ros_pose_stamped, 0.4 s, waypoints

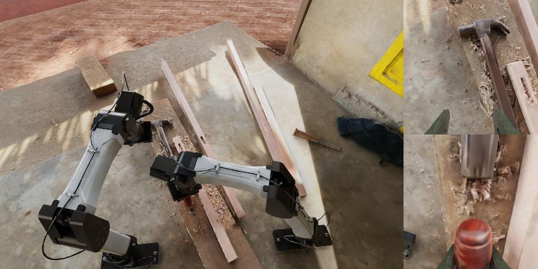R 173 101 130, 7 10 -99, 36 -93 -7, 32. L 355 233 253, 45 1 -89, 1 -100 -1, 49. Camera -95 42 892, 56 -3 -83, -9 -100 -3
right_pose: {position: {x: 0.1731, y: 0.1006, z: 0.1301}, orientation: {x: -0.981, y: -0.183, z: -0.045, w: 0.042}}
right_gripper: {position: 0.0322}
left_pose: {position: {x: 0.3546, y: 0.2326, z: 0.2530}, orientation: {x: -0.973, y: -0.004, z: -0.232, w: 0.004}}
left_gripper: {position: 0.0489}

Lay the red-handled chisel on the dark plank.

right_pose: {position: {x: 0.1730, y: 0.1004, z: 0.1125}, orientation: {x: -0.981, y: -0.183, z: -0.052, w: 0.034}}
right_gripper: {position: 0.0223}
left_gripper: {position: 0.0499}
